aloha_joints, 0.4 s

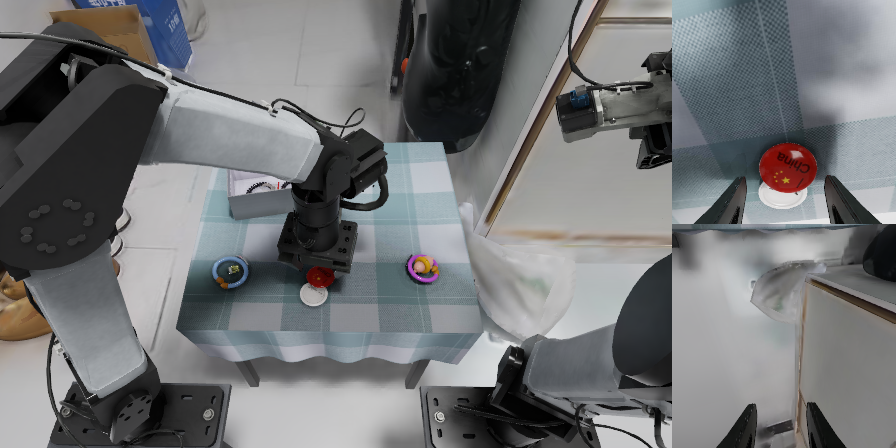R joints -28 75 87 -83 0 -115, 228 -351 269, 29 -15 -94, 95 -3 30, 36. L joints -46 104 62 -49 0 -35, 212 13 30, 0 1 -100, -18 -98 -1, 56. Camera -107 -19 571, 60 1 -80, 1 -100 0
[-0.797, 1.814, 1.086, -0.852, -0.005, -0.617, 0.61, -0.481, 1.305, 1.511, -1.444, -0.001, -2.001, 0.39]

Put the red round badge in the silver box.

[-0.799, 1.845, 1.057, -0.797, 0.003, -0.619, 0.62, -0.481, 1.305, 1.511, -1.445, -0.001, -2.001, 0.39]
